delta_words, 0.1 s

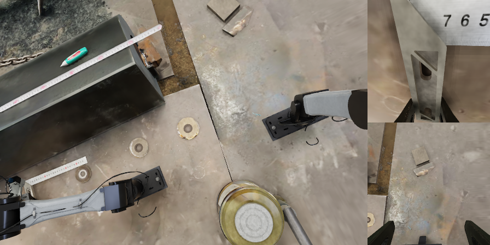R 200 440 387, -17 88 45, 93 -1 37, 92. L -780 839 -209, -15 98 -12, 92 19 36, 32. Camera 855, -15 98 14, 99 15 0

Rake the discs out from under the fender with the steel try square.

R right 0 L right 16 up 3 away 14 tipaway 2 ccw 1 tipright 1 close 3
